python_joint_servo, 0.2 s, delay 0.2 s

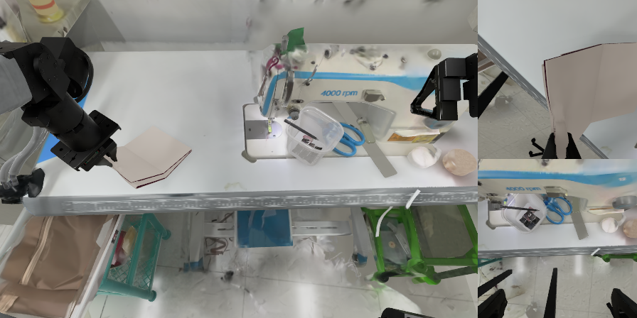R joints -13 78 97 -83 -6 -10, 280 -299 309, 46 -1 -89, -3 -100 0, 93. L joints -1 100 76 -63 4 -55, 330 233 106, 7 -7 -100, 80 -59 9, 9. Camera 53 -4 566, 51 -4 -86, -3 -100 2
right.servo_j([-0.235, 1.355, 1.696, -1.445, -0.098, -0.181])
right.gripper.move(0.093)
left.servo_j([-0.019, 1.739, 1.330, -1.091, 0.064, -0.961])
left.gripper.move(0.009)

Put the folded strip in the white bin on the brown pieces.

left.servo_j([-0.025, 1.712, 1.340, -1.138, 0.057, -0.971])
left.gripper.move(0.000)
